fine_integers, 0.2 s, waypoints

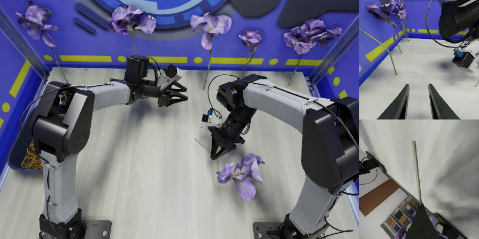R 213 -98 82, -51 42 -75, 24 -77 -59, 1. L 438 -5 98, 5 -95 -30, -100 -7 6, 38. Camera -11 5 702, 50 1 -87, 1 -100 0
21298,-9755,8221,-24554,-5266,5960,55,43797,-461,9847,15035,-13445,10450,3807

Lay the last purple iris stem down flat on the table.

19361,-6788,6846,-22118,-6386,6691,0,40757,1080,13995,15085,-16395,11077,3826
